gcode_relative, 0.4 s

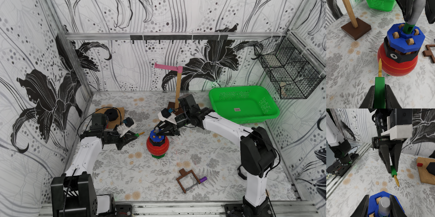R 293 90 221, -26 91 -32, 96 27 -3, 32. L 296 208 169, 37 -73 -58, -89 -45 -1, 13. Camera -143 68 919, 63 0 -78, -1 -100 0

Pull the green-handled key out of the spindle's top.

T1 G91 G1 X3.4 Y-16.8 Z6.4 A-0.3 B0.1 C0.0 S32.1
T2 G91 G1 X17.8 Y6.0 Z-41.0 A0.6 B0.4 C1.2 S0.0
